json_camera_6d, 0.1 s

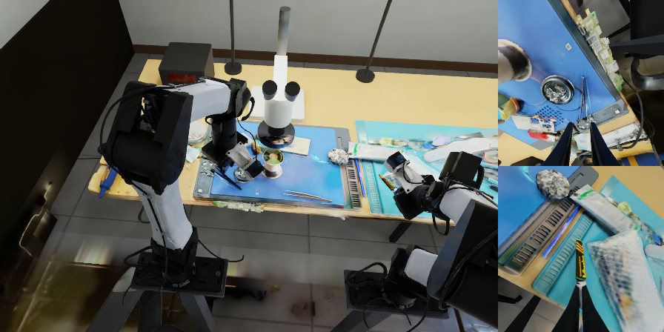R 385 71 815, -8 0 100, 86 -51 7, 5. L -59 0 839, -1 60 80, -68 58 -45, 26. Camera 722, 0 -61 -79
{"right": {"position": [0.385, 0.071, 0.815], "rotation": [-0.507, -0.861, -0.044, 0.858, -0.509, 0.071], "gripper": 0.005}, "left": {"position": [-0.059, 0.000, 0.839], "rotation": [0.733, 0.552, -0.398, -0.680, 0.582, -0.446], "gripper": 0.026}}

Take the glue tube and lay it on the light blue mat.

{"right": {"position": [0.392, 0.088, 0.832], "rotation": [-0.477, -0.878, -0.042, 0.874, -0.478, 0.090], "gripper": 0.000}, "left": {"position": [-0.066, 0.000, 0.843], "rotation": [0.726, 0.581, -0.368, -0.686, 0.568, -0.454], "gripper": 0.025}}
